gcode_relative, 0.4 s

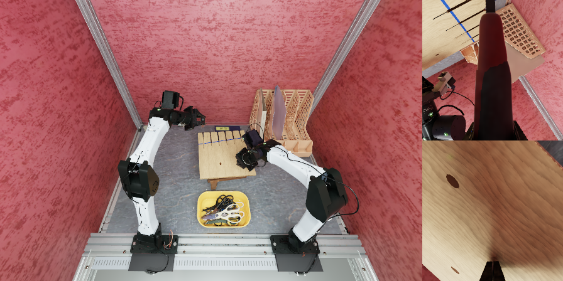R 339 -79 134, 24 36 -90, -67 -61 -43, 0. L 465 97 317, 36 -80 -48, 86 7 51, 31. Camera -121 62 885, 63 0 -77, 0 -100 0

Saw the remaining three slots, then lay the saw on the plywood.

T2 G91 G1 X0.0 Y0.3 Z-1.0 A-0.3 B0.3 C0.0 S0.0
